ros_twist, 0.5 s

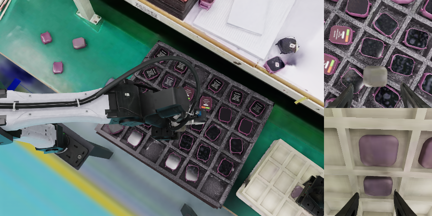R 307 -447 33, 1 0 -100, -100 7 -1, 49. L 254 -3 146, 26 -41 -87, -85 -53 0, 67. Camera 118 -42 825, 21 14 -97, 56 -83 0

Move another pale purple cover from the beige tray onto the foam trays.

right_twist: {linear: {x: -0.005, y: 0.000, z: -0.021}, angular: {x: 0.02, y: 0.05, z: 0.01}}
right_gripper: {position: 0.049}
left_twist: {linear: {x: 0.006, y: -0.009, z: -0.037}, angular: {x: -0.01, y: -0.01, z: -0.04}}
left_gripper: {position: 0.066}
